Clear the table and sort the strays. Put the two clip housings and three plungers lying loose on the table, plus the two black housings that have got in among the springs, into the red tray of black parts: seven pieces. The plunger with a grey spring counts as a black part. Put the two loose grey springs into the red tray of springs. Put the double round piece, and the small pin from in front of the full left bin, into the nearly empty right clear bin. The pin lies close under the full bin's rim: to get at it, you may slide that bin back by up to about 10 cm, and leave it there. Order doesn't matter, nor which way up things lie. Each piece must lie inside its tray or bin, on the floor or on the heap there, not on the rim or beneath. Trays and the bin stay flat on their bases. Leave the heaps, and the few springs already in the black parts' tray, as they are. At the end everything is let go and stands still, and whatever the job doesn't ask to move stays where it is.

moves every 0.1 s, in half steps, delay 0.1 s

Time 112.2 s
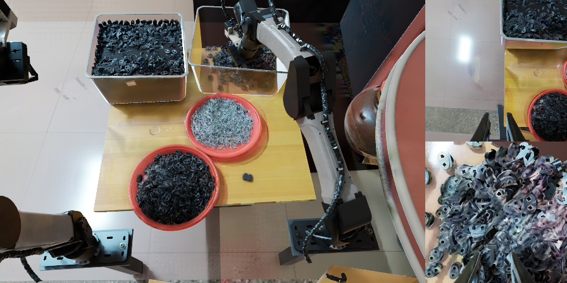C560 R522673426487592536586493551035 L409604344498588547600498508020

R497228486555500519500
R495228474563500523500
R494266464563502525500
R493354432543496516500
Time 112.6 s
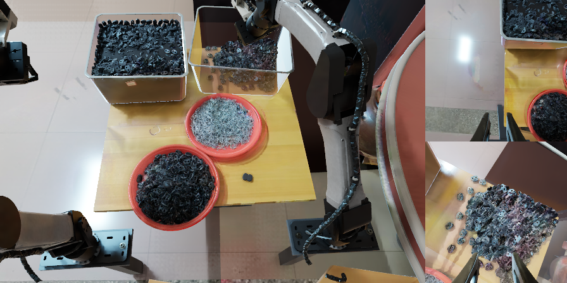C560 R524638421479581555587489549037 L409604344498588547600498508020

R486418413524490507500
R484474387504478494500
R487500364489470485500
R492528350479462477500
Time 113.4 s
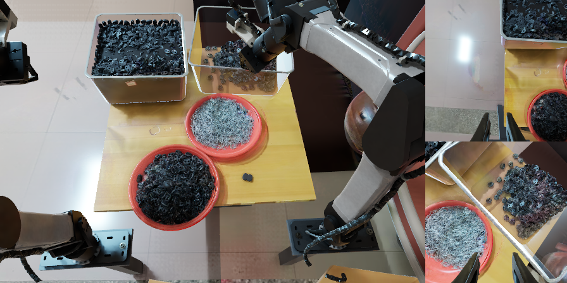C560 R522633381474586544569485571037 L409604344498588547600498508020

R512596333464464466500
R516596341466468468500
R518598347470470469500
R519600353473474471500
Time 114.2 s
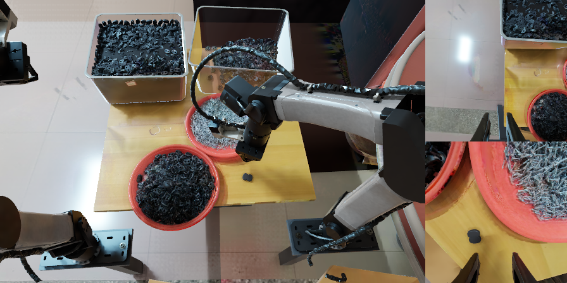C560 R524666331495600502536499593037 L409604344498588547600498508020

R510534451496498492500
R507516476
R507508488
R510504492
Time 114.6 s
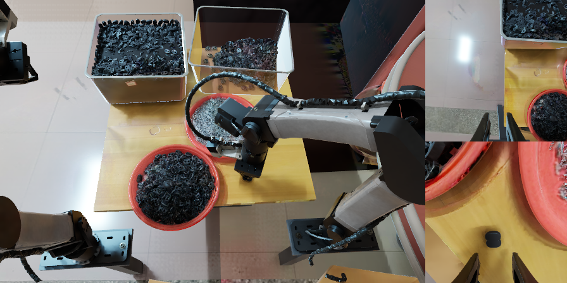C560 R523672324498600500532501595037 L409604344498588547600498508020

R512504491502502494500
R514504491500502494500
R514504491500502494500
R514502493
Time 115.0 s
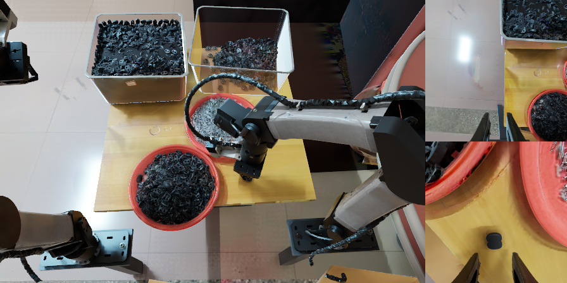C560 R523672323498600500533501595037 L409604344498588547600498508020

R510500495
R508498496
R506498498
R504500498
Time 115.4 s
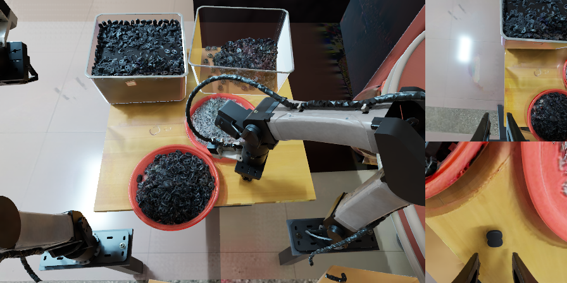C560 R524672323499600500533500594037 L409604344498588547600498508020

hold
hold
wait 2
R502514498500494500500
R504526496500490500500
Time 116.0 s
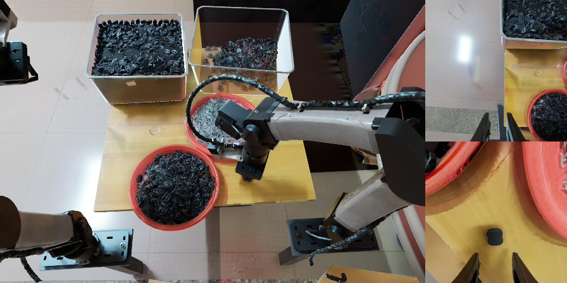C560 R525672323500600500533500594037 L409604344498588547600498508020

R502536498500488500500
R496540502502486502500
R490536506502488504500
R490536506502490502500
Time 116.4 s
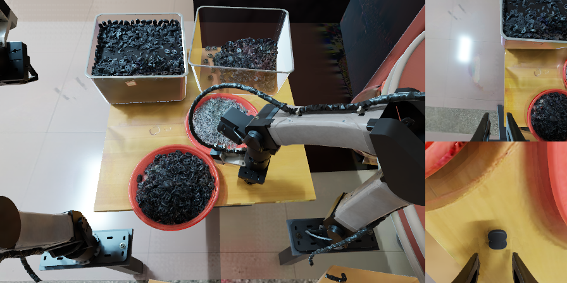C560 R527676321501600499530501595037 L409604344498588547600498508020

R490528506502492502500
R490526506502494502500
R492522506
R492520504
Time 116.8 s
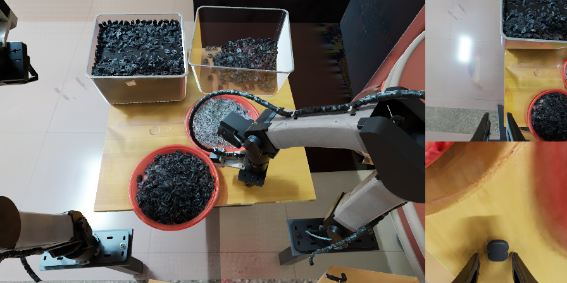C560 R526680321500600500529500596037 L409604344498588547600498508020

R494516504500494500495
R494514504500496500495
R496512504500496500495
R496512504500496500495
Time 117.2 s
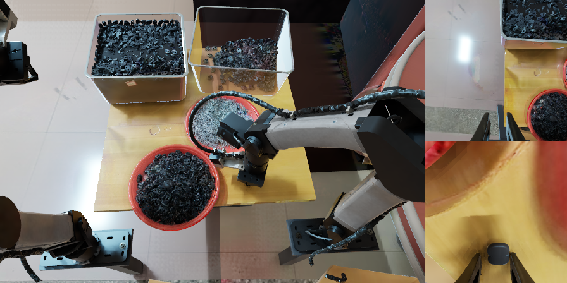C560 R526680321500600500528500596032 L409604344498588547600498508020

R496512504500496500495
R496512504500496500495
R498510502500498498495
R500510502500498498495
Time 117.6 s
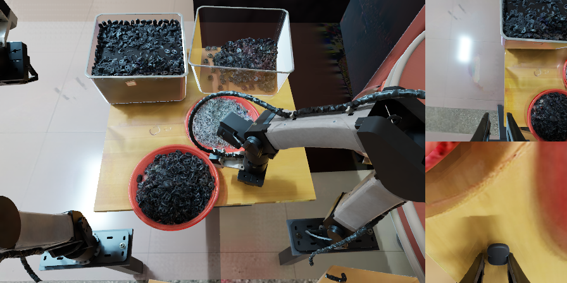C560 R526680321500600500527500596026 L409604344498588547600498508020

R500510502500498498495
R500510504500498498495
R500500504500498498495
R500492504500498498495
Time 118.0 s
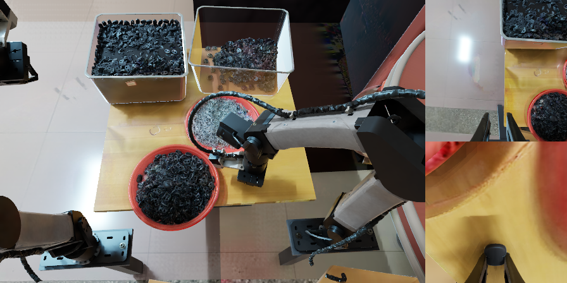C560 R526680321500600500527500596020 L409604344498588547600498508020

R500468504500498498495
R498444504500500500495
R496426506500500500508
R494416506
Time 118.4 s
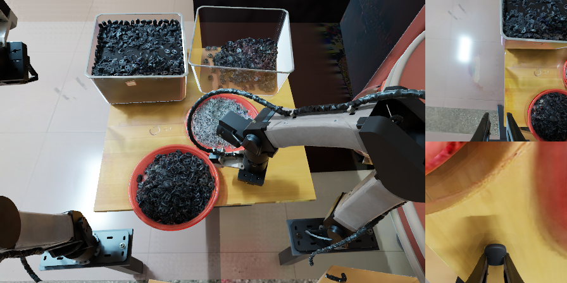C560 R526677321501600499527500596019 L409604344498588547600498508020

R500430502
R506446498
R508466496
R504474498
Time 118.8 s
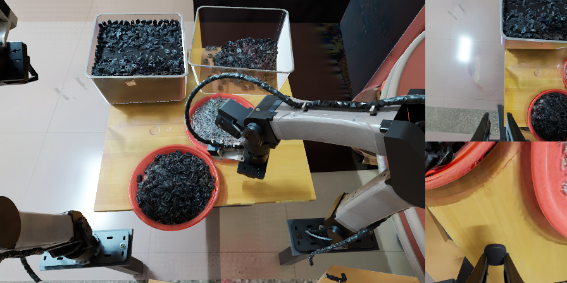C560 R525669322501600500527500596019 L409604344498588547600498508020

R498476502
R496476504
R494478506502500506500
R492478506504500506500
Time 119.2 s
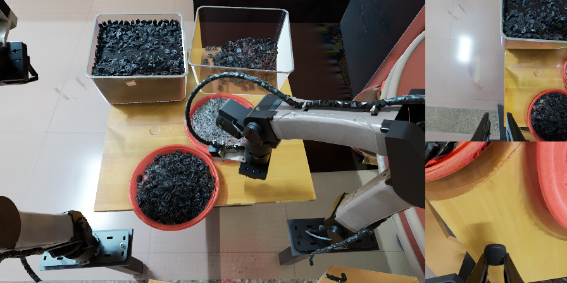C560 R526669321502600498527501596019 L409604344498588547600498508020

R492480504502498506500
R494488502
hold
hold
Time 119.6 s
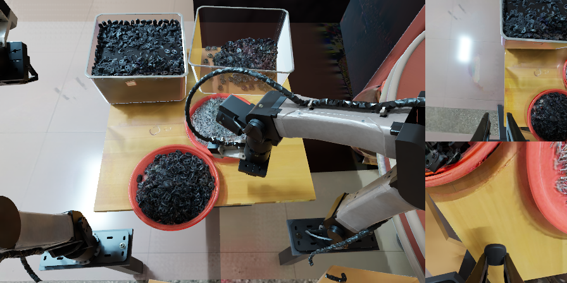C560 R525666322500600500526500597019 L409604344498588547600498508020

hold
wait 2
R499490522504504502500
R498478544506508506500
R496456586513516511500
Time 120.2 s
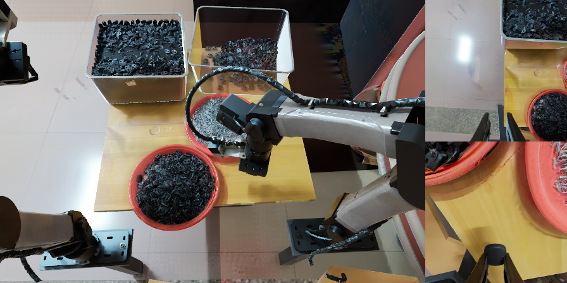C560 R525665323499600501527499596019 L409604344498588547600498508020

R496440616517520515500
R497434636521524517500
R497436640521524517500
R497444642521526517500
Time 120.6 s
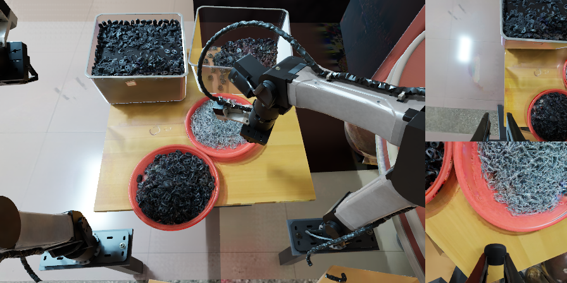C560 R525653343489599513540493591019 L409604344498588547600498508020

R495444644521526519500
R493446649525530523500
R490446655527532527500
R486450661532538532500
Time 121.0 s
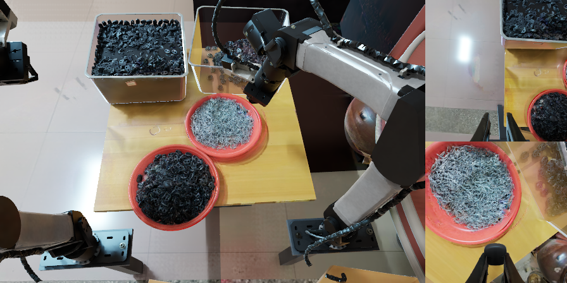C560 R527642366484595528556486582019 L409604344498588547600498508020

R483450669534542536500
R481458675536542536500
R479462681536542536500
R481488685536540534500
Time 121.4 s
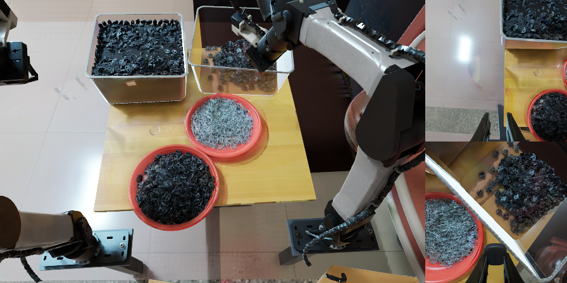C560 R527634391479586546573482566019 L409604344498588547600498508020

R485514685538540534500
R490564665515532519500
R493598647492522506500
R494618618480514499500
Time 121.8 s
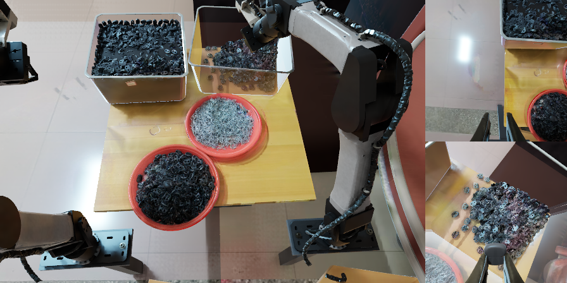C560 R526639416479579558584485552019 L409604344498588547600498508020

R500640578472510493500
R504638534470506492500
R503626516472504491500
R502600506478504495500
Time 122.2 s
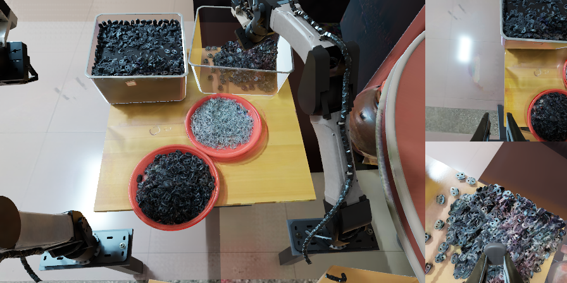C560 R525657430483585550586487550019 L409604344498588547600498508020

R502580508486504497500
R504564506490504497500
R502556508492504498500
R500546508494504500500
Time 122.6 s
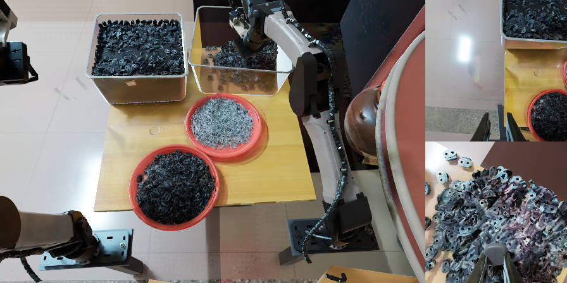C560 R526667430486589543585489551019 L409604344498588547600498508020

R502538506
R502532504496504500514
R502530506498504500513
R500528508498504500508
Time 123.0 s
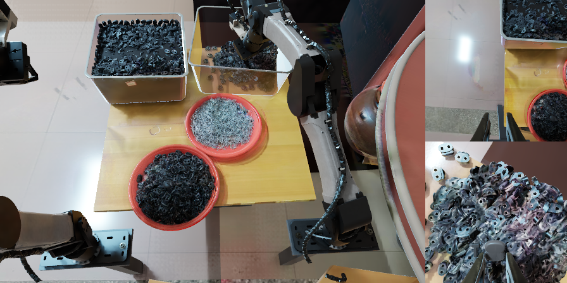C560 R526668430486590541585489551028 L409604344498588547600498508020

R498530508
R500528506
R500520502
R500506502
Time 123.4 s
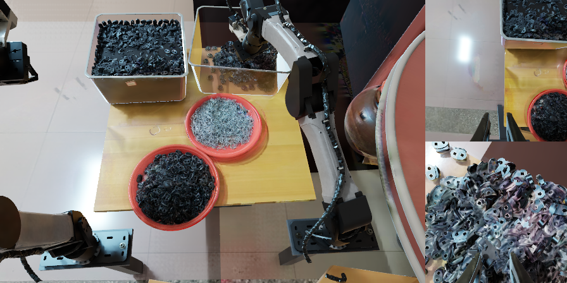C560 R526671431487590541586490550032 L409604344498588547600498508020

hold
hold
hold
hold
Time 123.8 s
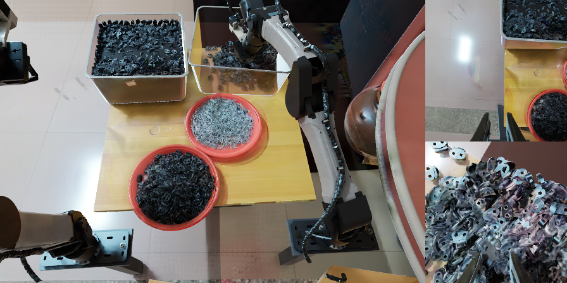C560 R526672431487590541586490550032 L409604344498588547600498508020

hold
hold
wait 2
R502448500510498503500
R502396500520498507500
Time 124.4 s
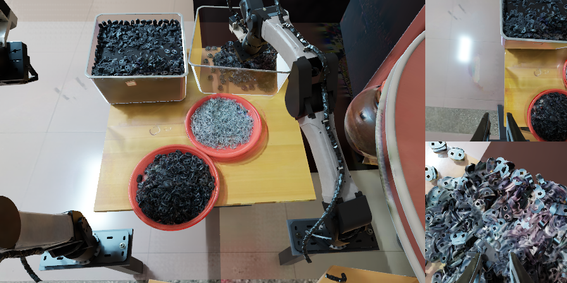C560 R526672431487590541586490549032 L409604344498588547600498508020

R509300486539498512500
R517212479559498519500
R527212471567498523500
R532250466571498522500
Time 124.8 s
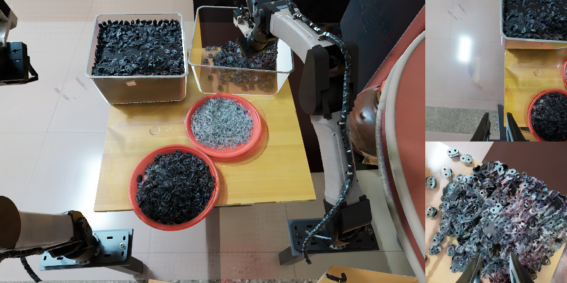C560 R529655426485586549587488548032 L409604344498588547600498508020

R549328439547502514500
R562388417522506505500
R573428398506508500500
R584442376496510496500
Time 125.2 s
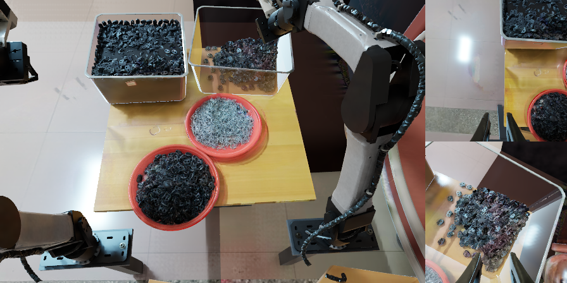C560 R538631415482574565589485542032 L409604344498588547600498508020

R593458361490512495500
R597472355488512493500
R597472353484512493500
R597468351482512491500
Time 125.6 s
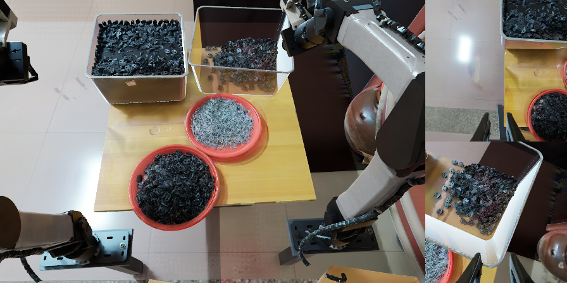C560 R553627395489578561592485536032 L409604344498588547600498508020

R591452357482518499500
R587450355480524505500
R583442360477528511500
R577438364475530515500
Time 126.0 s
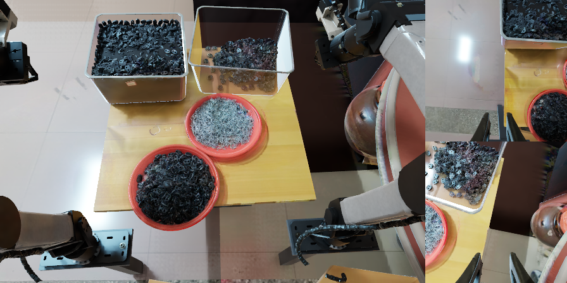C560 R569620376497583556596487525032 L409604344498588547600498508020

R558424379479526517500
R540416390485522519500
R517430409491512516500
R506450424493506512500
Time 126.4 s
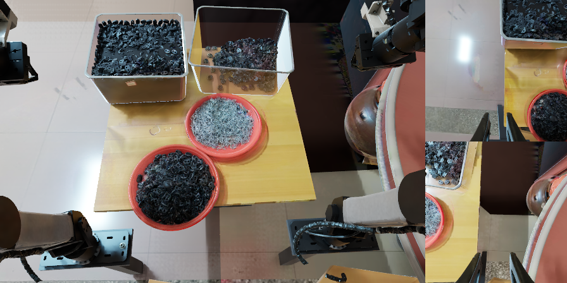C560 R582610362502587549599493508032 L409604344498588547600498508020

R491472444495500510500
R486482461496498508500
R485482473500496506500
R485480479502496506500
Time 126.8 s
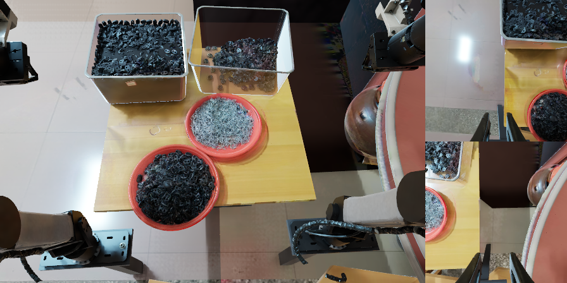C560 R584607356501589545600497505032 L409604344498588547600498508020

R487480483504496504500
R487482485506496504500
R489484487506496504500
R491486488
